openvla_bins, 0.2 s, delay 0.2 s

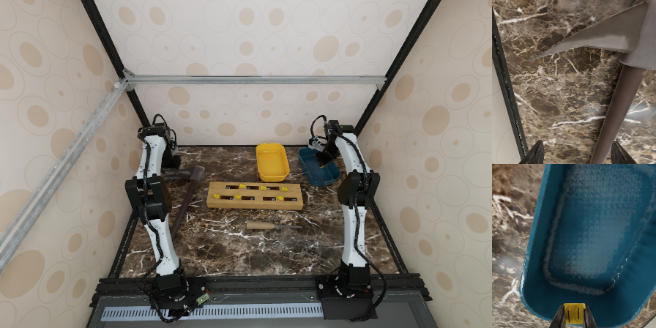R 374 1 1004, -1 52 85, 84 -46 28, 16. L -339 36 913, -11 57 82, 99 9 7, 55. Camera 886, 1 -64 -77

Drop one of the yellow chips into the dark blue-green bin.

128 128 128 129 128 128 116 128 128 128 128 128 128 154
